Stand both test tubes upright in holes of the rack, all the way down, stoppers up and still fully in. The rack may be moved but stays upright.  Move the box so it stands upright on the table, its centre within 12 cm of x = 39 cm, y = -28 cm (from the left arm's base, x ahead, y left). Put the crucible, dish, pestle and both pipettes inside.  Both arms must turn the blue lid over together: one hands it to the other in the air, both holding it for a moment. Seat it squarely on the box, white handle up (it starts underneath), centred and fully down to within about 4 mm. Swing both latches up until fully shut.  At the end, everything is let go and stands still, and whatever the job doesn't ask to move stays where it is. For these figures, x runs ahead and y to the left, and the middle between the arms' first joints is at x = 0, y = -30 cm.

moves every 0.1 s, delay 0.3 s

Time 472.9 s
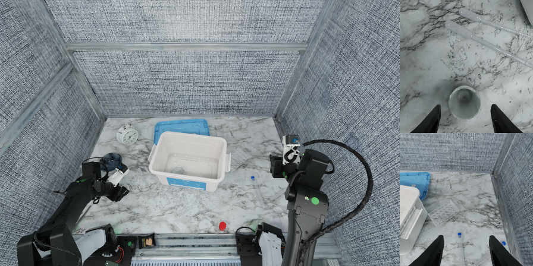C550 R573644344504551586600495498054 L412707340523588541585502448062

L500511504
L500509505
L500509504
L500509504
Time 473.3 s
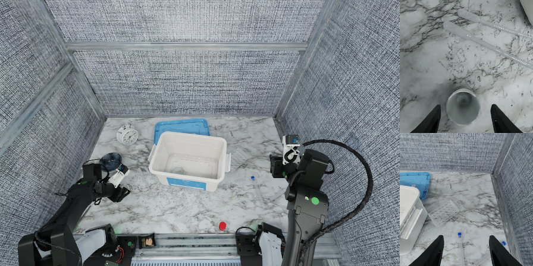C550 R573644344504551586600495498054 L413710341524587543585502447062

L500506504
L500507503
L500507503
L500507502
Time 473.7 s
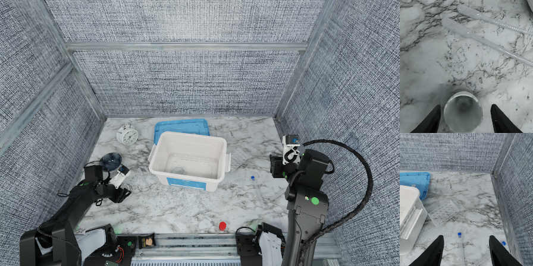C550 R573644344504551586600495498054 L413712341524587543585503447062

L500504502
L500501503
L500501502
hold
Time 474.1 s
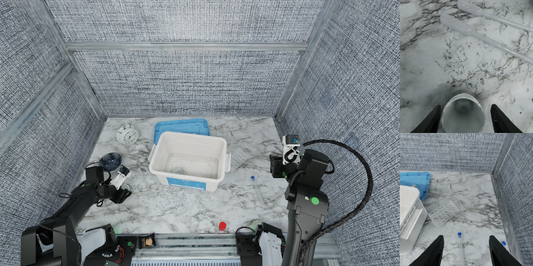C550 R573644344504551586600495498054 L413714341524587543585503448062

L500501501500500499460
L500501501500500499460
L500501501500500499460
L500501501499500499460
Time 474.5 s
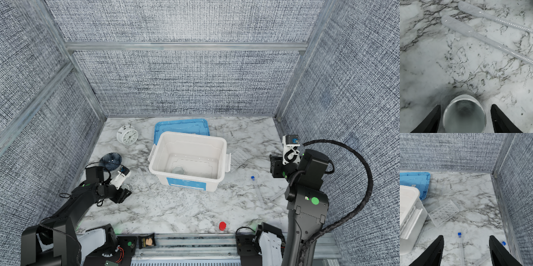C550 R573644344504551586600495498054 L413714342524586544585503448054

L500501501499500499460
L500501501500499499460
hold
hold
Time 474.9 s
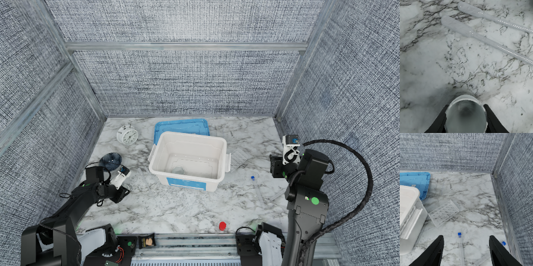C550 R573644344504551586600495498054 L413714342524586544585503448042

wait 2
L500487500
L500473500
L505453502500501499490
L509437507502503499490
L521434509502506497490
L533439507501508494490
L541444506500509492490
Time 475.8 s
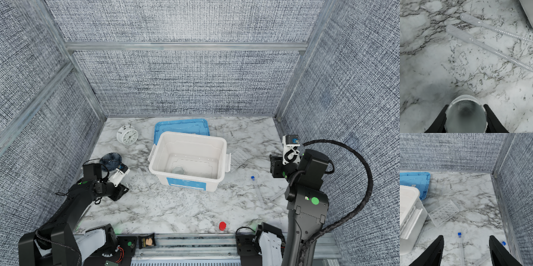C550 R573644344504551586600495498054 L413709342524586544585503448042

L543444508501509491490
L543442511502509491490
L543442513502509492490
L546446515502510492490
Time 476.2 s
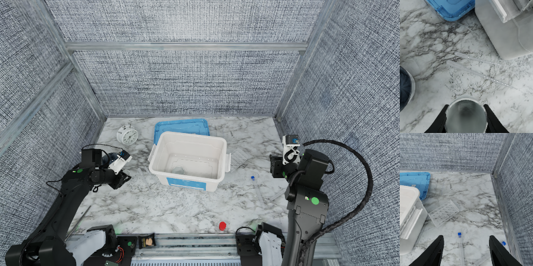C550 R573644344504551586600495498054 L422686348532582548580503440042

L549449516502510493490
L548462514502510495490
L545472513502508496490
L542479512502507497490
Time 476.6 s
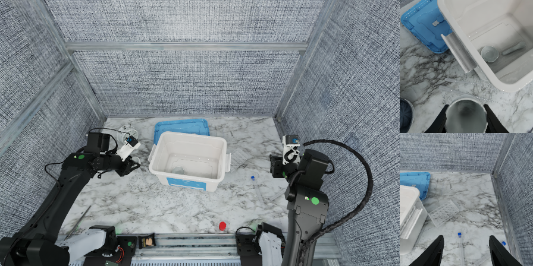C550 R573644344504551586600495498054 L436669354543577546573500431042

L528483511502504498490
L529487514503504500490
L532492516504504501490
L540495519505505502490
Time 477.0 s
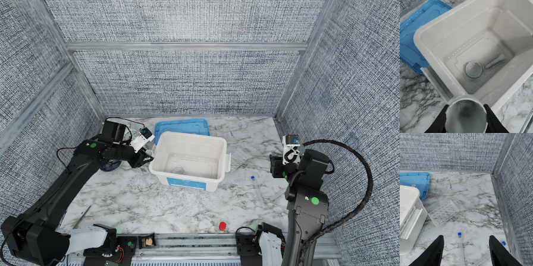C550 R573644344504551586600495498054 L451663357552576540564496423042

L530494517505503501490
L527497518506502501490
L529500518506503502490
L536506520506504503490
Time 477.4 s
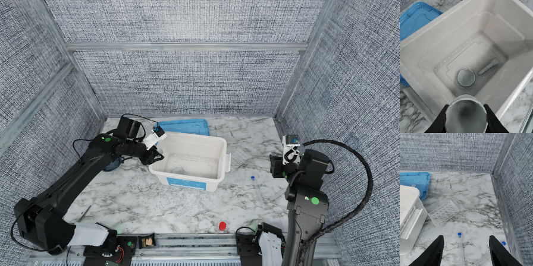C550 R573644344504551586600495498054 L462665359554577534559495419042

L529503517506503502490
L527505517506502502490
L528504517506502502490
L535510519506503503490
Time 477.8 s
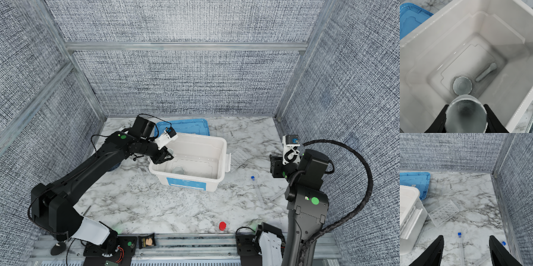C550 R573644344504551586600495498054 L471670361553579530554495416042

L528506516505503502490
L527507516505502502490
L529506517506502502490
L536510519506503502490
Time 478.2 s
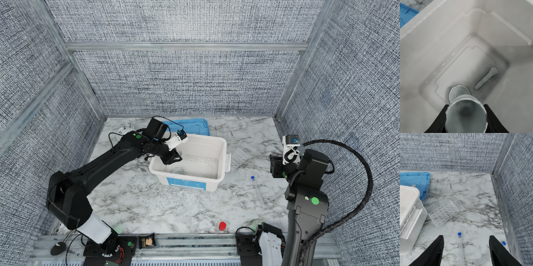C550 R573644344504551586600495498054 L480676363551582527551496414042

L530507515505503502490
L529509515505503502490
L530508516505503502490
L536512518505503503490
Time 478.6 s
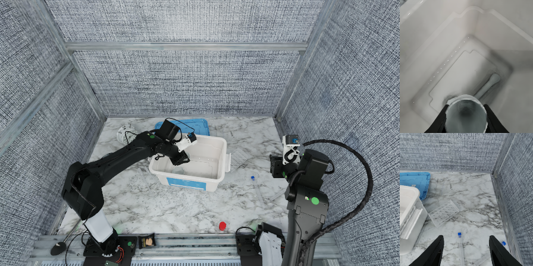C550 R573644344504551586600495498054 L488683366549584524547497412042

L529509514505503502490
L526513512504503503490
L525515513504503502490
L529517515505503502490
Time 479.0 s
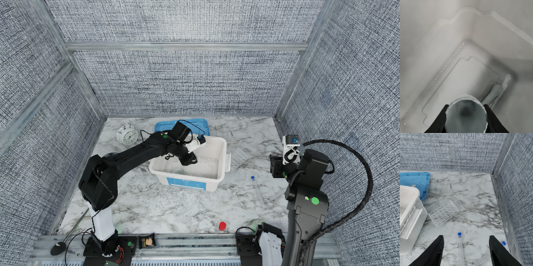C550 R573644344504551586600495498054 L497690368548585521543498410042

L523524511504502502490
L515525508504502501490
L509519508505501500490
L506514508505500500490
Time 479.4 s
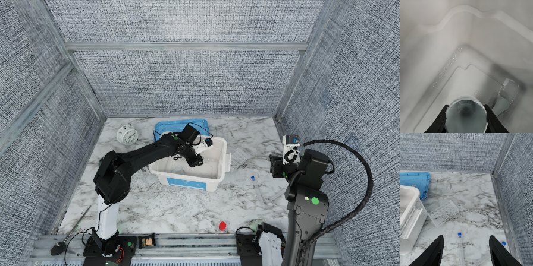C550 R573644344504551586600495498054 L503698370546587519541498409042

L505515506505500500490
L504515506504500500490
L503515505504500501490
L504513505504500501490
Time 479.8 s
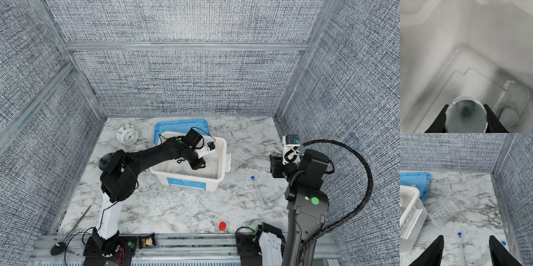C550 R573644344504551586600495498054 L506705371546587519540499408042

L503511505504500501490
L503508504503500501490
L503509503503501501490
L503510503503501501490
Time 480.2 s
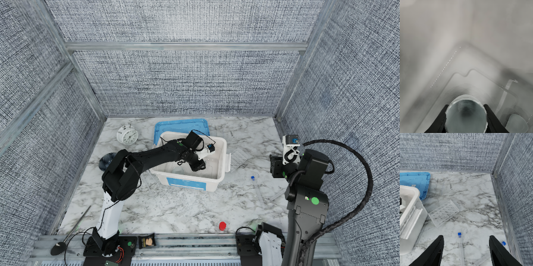C550 R573644344504551586600495498054 L506709371546587520540499408042

L502510502503501501490
L502508502
L502505503503501501490
L503503503503501501514
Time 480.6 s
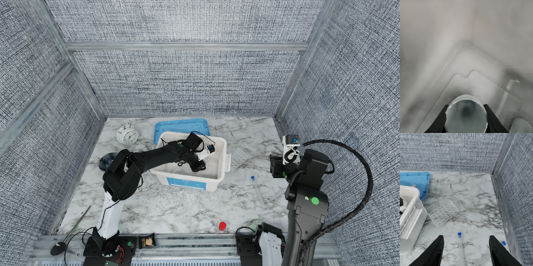C550 R573644344504551586600495498054 L506711372546586520540500408042

L503502503503501501514
L502503502502501501513
L502503502
L502503502
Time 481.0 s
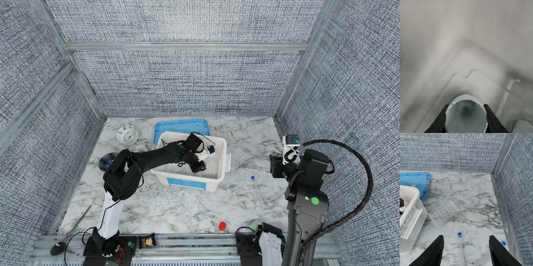C550 R573644344504551586600495498054 L506712372546586520540500408048

L502503502
L502503502
L502503502
L502502502
L502500502
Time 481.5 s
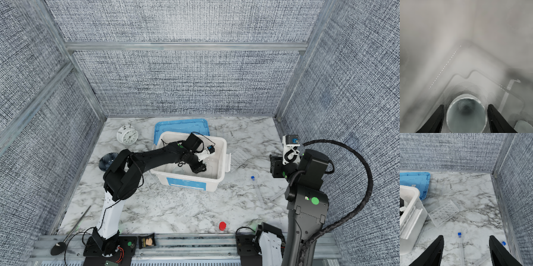C550 R573644344504551586600495498054 L506712372546586520540500408054

L502497502
L502497502
L502497502
L501497502
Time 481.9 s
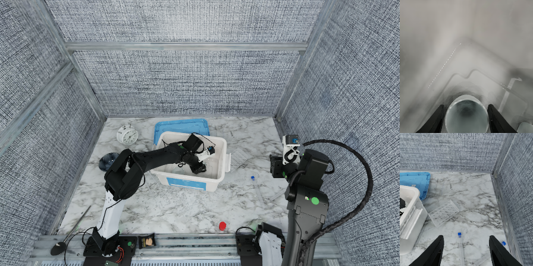C550 R573644344504551586600495498054 L506713372545587520540500408054

L501497501
L501497501
L501497501
L501497501
L501497501
L501481501
L501464501
L500443500501499500500
L497427499
L481421492498493500500
L467420486496488500500
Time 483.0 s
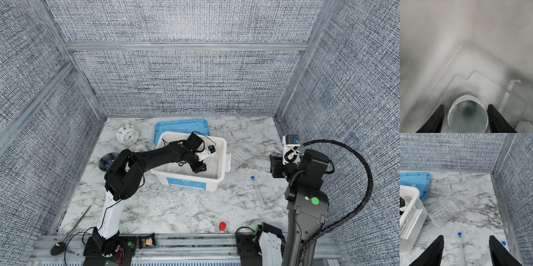C550 R573644344504551586600495498054 L507710373545587521540501408054

L455434481493484500473
L451449482492481501473
L451464485492480501484
L449475484490480502500
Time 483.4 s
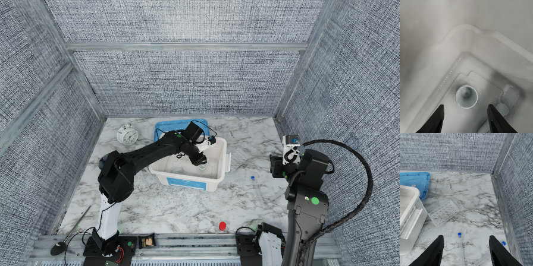C550 R573644344504551586600495498054 L505691372545587522543501410049

L449479481490480502500
L452477482491481501500
L452474482491480500500
L451473482492480500500
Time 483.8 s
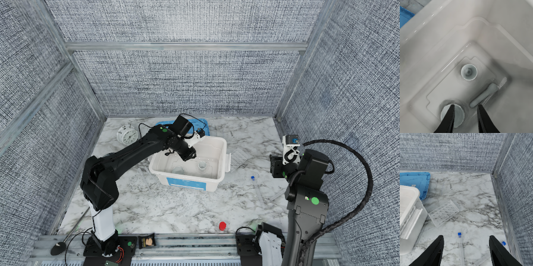C550 R573644344504551586600495498054 L493680368541588524557495418029

L452476481491481501500
L451477480491481501500
L451478479490480501500
L453479479491481501500
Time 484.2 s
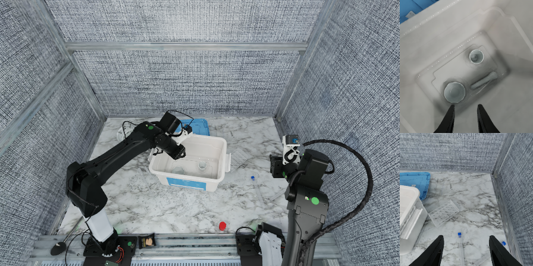C550 R573644344504551586600495498054 L481674365537590525571490430029

L452480478490480501500
L451481477490479501500
L458485480491482501500
L458487480491480501500
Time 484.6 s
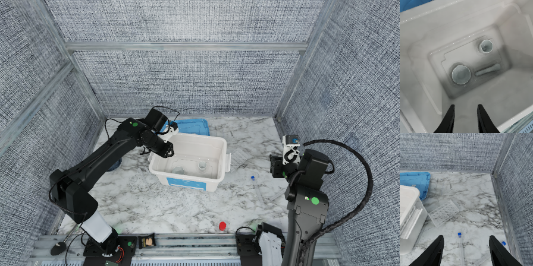C550 R573644344504551586600495498054 L470669363533591524581486442029

L456490480490478501500
L453496480489475501500
L453501480488474501500
L457511480487474501500
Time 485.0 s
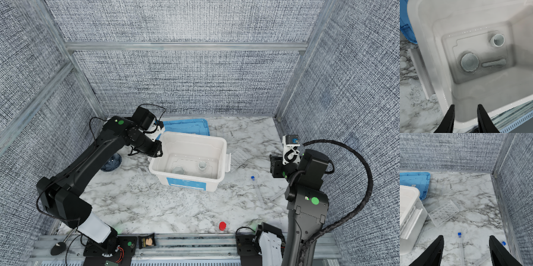C550 R573644344504551586600495498054 L457665359528593522590483461029

L461518481487474501500
L465526484487474501500
L468530487487474501500
L473533492489474501500
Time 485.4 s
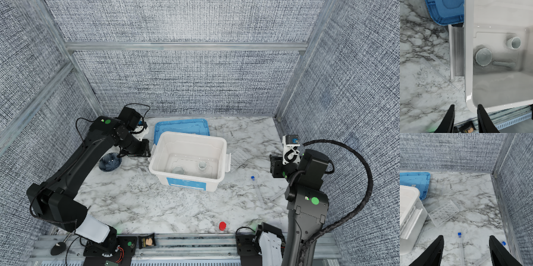C550 R573644344504551586600495498054 L446665358523595520596480482029

L476535495490474501500
L483527496493480501500
L483529498493480501500
L482534499492479501500
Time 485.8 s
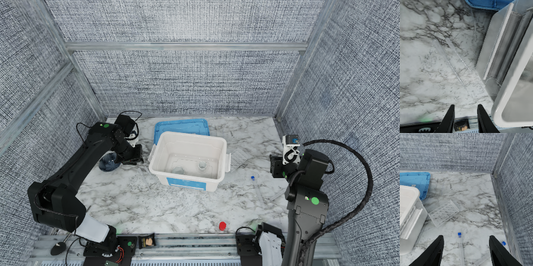C550 R573644344504551586600495498054 L436676355518598512598481509029

L483532498491482501500
L486536497490482502500
L490538497491482501500
L491536494492483501500
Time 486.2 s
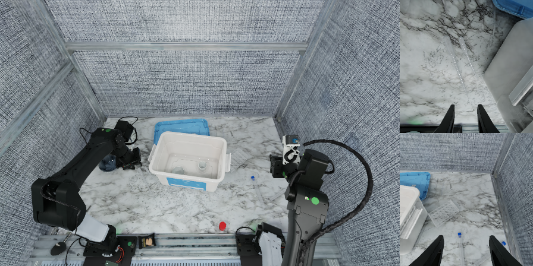C550 R573644344504551586600495498054 L431687356516598508594483530029

L496534493493486501500
L502527494496490501500
L505524494496493501500
L506521492496495501500
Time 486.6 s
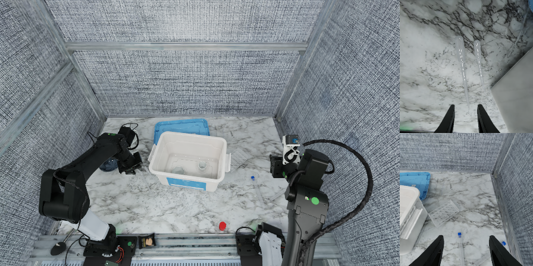C550 R573644344504551586600495498054 L429698356514599503589486544029

L505518491496496501500
L503515490496496501500
L502512490496496501500
L502512489496497501500
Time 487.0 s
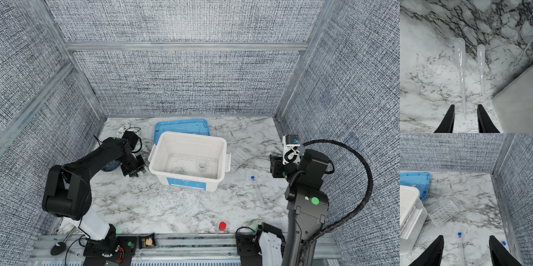C550 R573644344504551586600495498054 L431705357514599503586486549029

L502512488495497501500
L502512488495498502500
L502512488495498502500
L500509488495498502500
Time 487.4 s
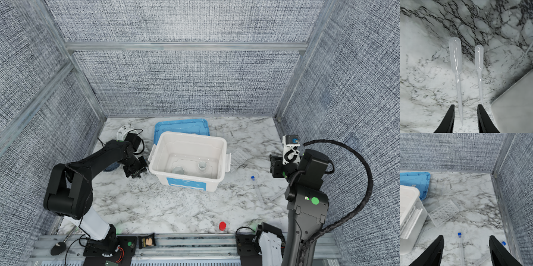C550 R573644344504551586600495498054 L433708357515599505585485550029

L497507487495497502500
L496505488495497502500
L495505487494498502500
L496504487494498502500
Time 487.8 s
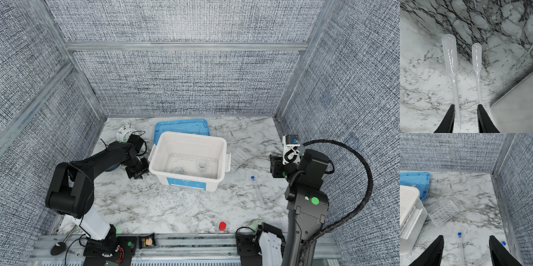C550 R573644344504551586600495498054 L435710357515599505586485549029

L496504487494498502500
L496504487495498502500
L496504487495498502500
L495504487495498502500
L495504487494498502500
L496503487494498502500
L496503487494498502500
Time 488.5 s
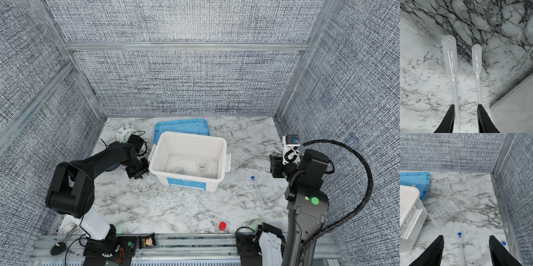C550 R573644344504551586600495498054 L435710357515599505585485550029

L495503487494498502500
L495503487494498502500
L496503487494498502500
L496503487494498502500
L496503487494498502500
L495503487494498502500
L496503487495498502500
L496503488495499501500
L496503488495499501500
L496503488495499501500
L496503488495499501500
L496503489495499501500
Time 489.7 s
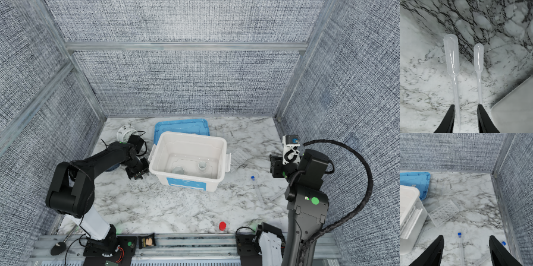C550 R573644344504551586600495498054 L435710357515599504585485551029

L497503489495499501500
L497503489495499501500
L496503489496499501500
L496503489496499501500
L496508488495499502500
L496512489495500503500
L496513489495500503500
L497514490495500503500
L497513491496500502500
L497512492497499502500
L497511492497499502500
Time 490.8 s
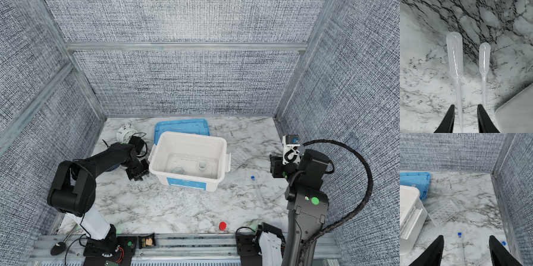C550 R573644344504551586600495498054 L434713356513599502585487551029

L497511492497499502500
L497511492497499502500
L497509491497499502500
L497506492497499501500
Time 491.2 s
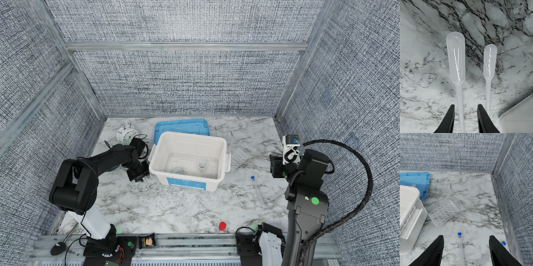C550 R573644344504551586600495498054 L434715356513599502585488551029

L497504492497499501500
L497504492496499501500
L497504491496499501500
L497503491496499501500
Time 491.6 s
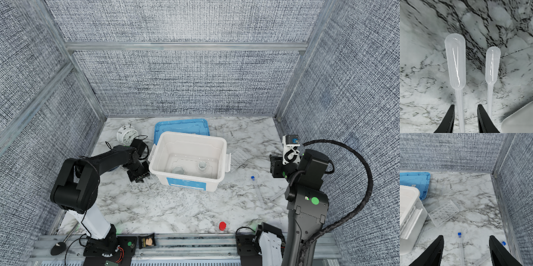C550 R573644344504551586600495498054 L434717356512599502586488551029

L497502491497499501500
L497502491497499501500
L497502491497499501500
L497502491496499501500
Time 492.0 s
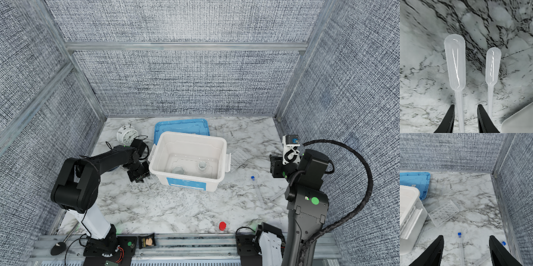C550 R573644344504551586600495498054 L434718355512599502585489551029

L497502491496499501500
L497502492497499501500
L498502492497499501500
L497502492497499501500
L497501492497499501500
L497501492497499501500
L497501493497499501500
L498501493497499501500
L497501493497499501500
L498501493497499501500
L498501493497499501500
L498501493497499501500
L498501493
L498501494
L498501494
L498501495
L498501496
L498501496
L498501497
L499501497
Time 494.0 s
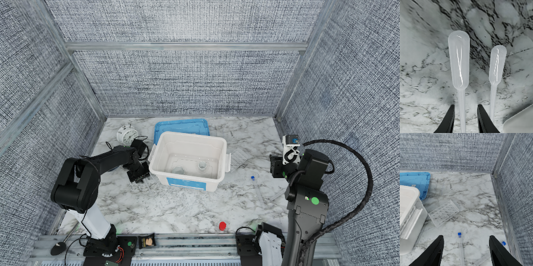C550 R573644344504551586600495498054 L434718355512599500585489551029

L499501498
L499501498
L499501498
L499501498499500500472
L499501498500500500472
L499501498500500500488
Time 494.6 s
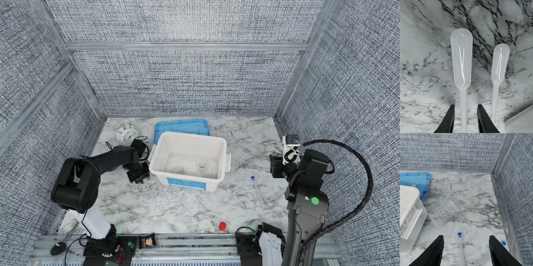C550 R573644344504551586600495498054 L434718354512599500585490551029

L499501499500500500495
L499501499500500500495
L499501498500500500495
hold
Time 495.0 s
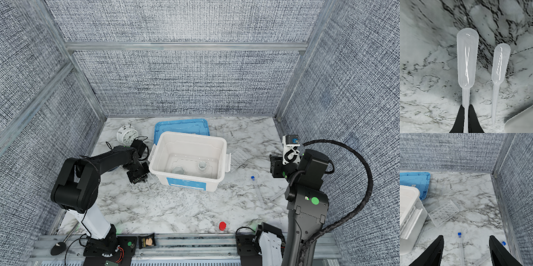C550 R573644344504551586600495498054 L434718354512599500585490552006

hold
hold
hold
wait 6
L493488500
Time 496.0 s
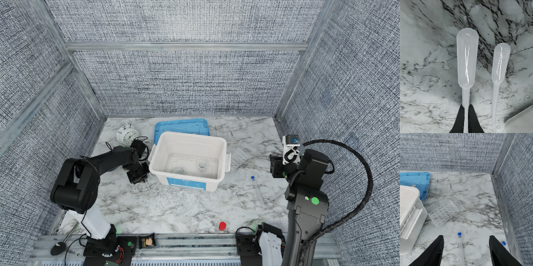C550 R573644344504551586600495498054 L434718354512599500585490551006

L486475501
L481457501
L479439506502500498495
L490425505506501494495
L500421497506501491495
L510421486505501488495
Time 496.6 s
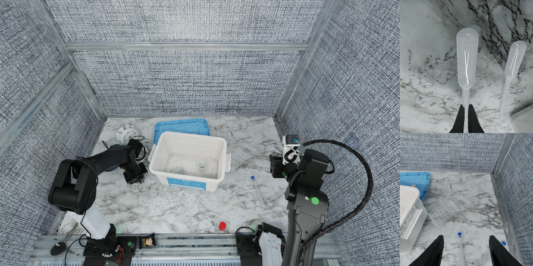C550 R573644344504551586600495498054 L430714352511599496585493553006

L516422482504500485495
L523422483504499483495
L528423485505498482495
L541430491505496482495
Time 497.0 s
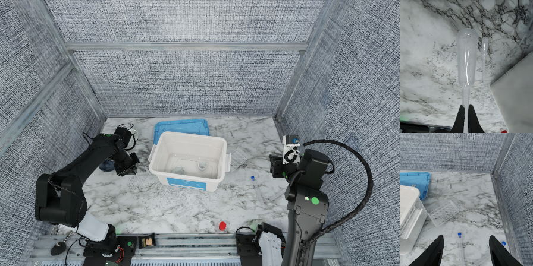C550 R573644344504551586600495498054 L428692353517598503584484552006

L552438496505495482495
L558455502504494485495
L555468509504493487495
L550478515503491489495
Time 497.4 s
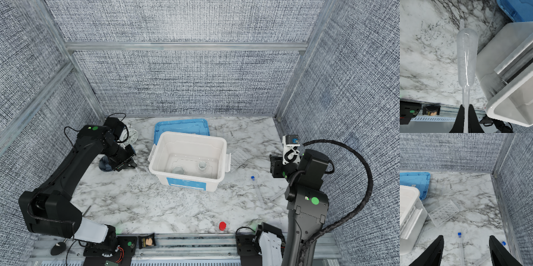C550 R573644344504551586600495498054 L436672349530595508580470553006

L536482518504492491495
L537485522505493492495
L540487524506493492495
L548488527507494492495
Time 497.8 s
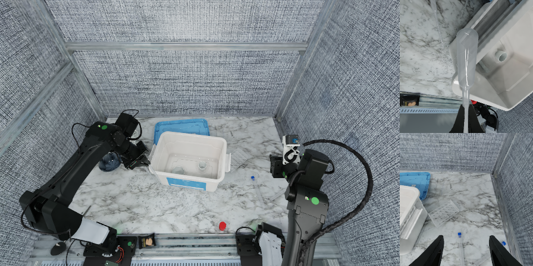C550 R573644344504551586600495498054 L451666348537592509575464555006

L538487525507494493495
L537487527508493493495
L540486528508493493495
L547486530509493493495
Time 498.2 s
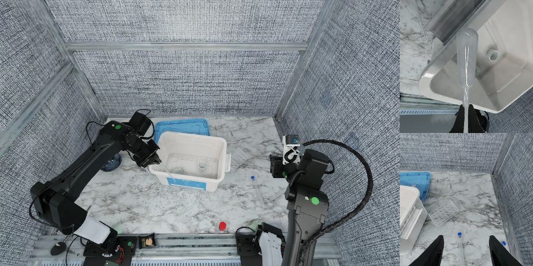C550 R573644344504551586600495498054 L462667351540591510572463559006

L539486525508495493495
L537490526507494494495
L538493526507493495495
L545497529507492495495
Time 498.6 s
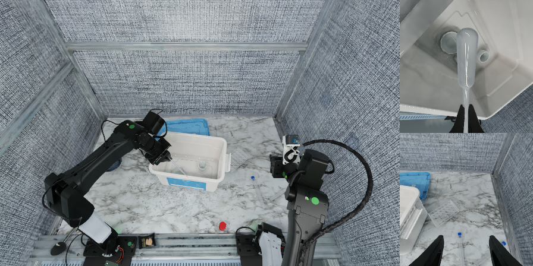C550 R573644344504551586600495498054 L473669356541591513568461561006

L537495523506494495495
L530502523505493497495
L526507523504491499495
L529515524504491501495
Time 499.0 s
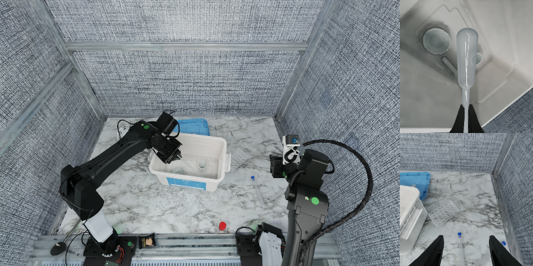C550 R573644344504551586600495498054 L482673359539591515566461565006

L525509520504493500495
L521512517503493501495
L516514518503492502495
L515522519502491503495
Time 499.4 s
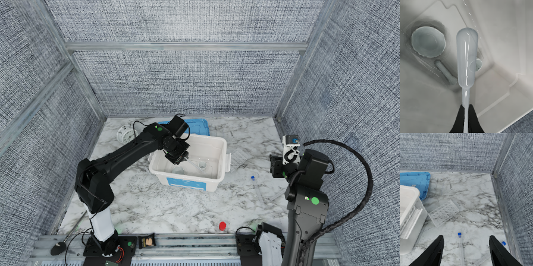C550 R573644344504551586600495498054 L488681363534593515563466570006

L515516516502493502495
L514519514502494502495
L514520515502494501495
L514523515502494501495
